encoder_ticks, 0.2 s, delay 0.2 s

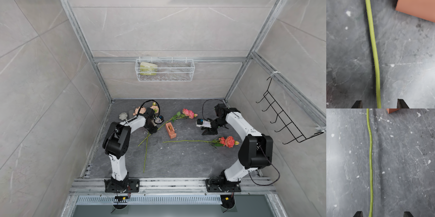R joints 1 95 76 -68 -29 -85, 301 -218 141, 3 50 -87, 100 -7 0, 40. L joints -21 110 73 -37 10 31, 371 130 41, 20 -27 -94, -80 -60 0, 36. Camera -126 62 889, 65 0 -76, 0 -100 0
2059,3127,2907,1271,1714,1082,40,1810,3296,2875,1625,2159,2398,36

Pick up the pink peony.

2059,3127,2907,1271,1714,1082,40,1804,3318,2868,1657,2154,2387,36
